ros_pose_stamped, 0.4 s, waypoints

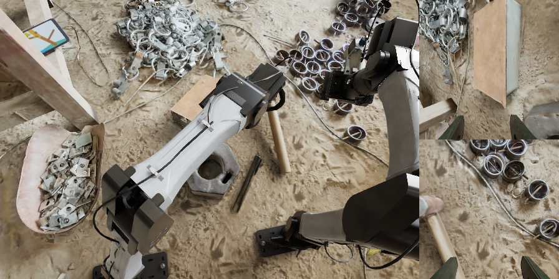R 330 -399 191, 42 -17 -89, -37 -93 0, 63. L 358 -66 178, 62 24 -75, -57 -52 -64, 49. Camera 45 4 682, 40 -8 -91, -19 -98 0
right_pose: {position: {x: 0.3301, y: -0.3985, z: 0.1908}, orientation: {x: 0.955, y: -0.184, z: 0.229, w: 0.046}}
right_gripper: {position: 0.0633}
left_pose: {position: {x: 0.3580, y: -0.0657, z: 0.1777}, orientation: {x: -0.839, y: 0.414, z: -0.238, w: 0.261}}
left_gripper: {position: 0.0493}

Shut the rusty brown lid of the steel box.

right_pose: {position: {x: 0.3301, y: -0.3985, z: 0.1907}, orientation: {x: 0.955, y: -0.185, z: 0.229, w: 0.046}}
right_gripper: {position: 0.0642}
left_pose: {position: {x: 0.3579, y: -0.0659, z: 0.1760}, orientation: {x: -0.840, y: 0.412, z: -0.237, w: 0.262}}
left_gripper: {position: 0.0500}
